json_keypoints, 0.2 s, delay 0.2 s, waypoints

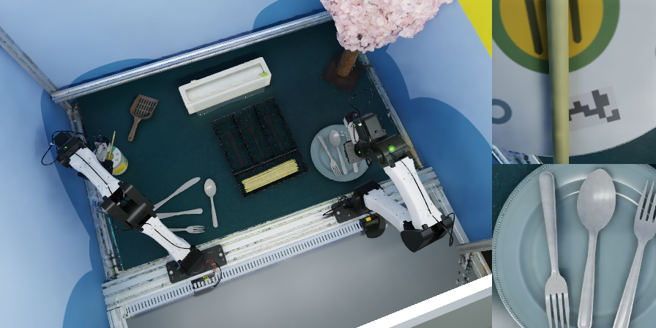R 164 -293 189, 39 0 -92, 0 -100 0, 23. L 372 506 95, -4 -1 -100, -42 -91 2, 23. Camera -124 168 1364, 28 -10 -95, -33 -94 0
{"right": {"points": [117.5, -292.8, 300.0, 163.9, -271.9, 189.3, 163.9, -314.4, 189.4]}, "left": {"points": [376.7, 507.4, 214.9, 363.2, 486.6, 95.5, 381.4, 526.0, 94.5]}}

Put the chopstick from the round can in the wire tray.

{"right": {"points": [118.5, -292.6, 300.4, 164.3, -271.1, 189.5, 164.2, -314.2, 189.4]}, "left": {"points": [376.3, 506.1, 205.8, 365.5, 486.8, 85.8, 383.9, 526.7, 85.8]}}
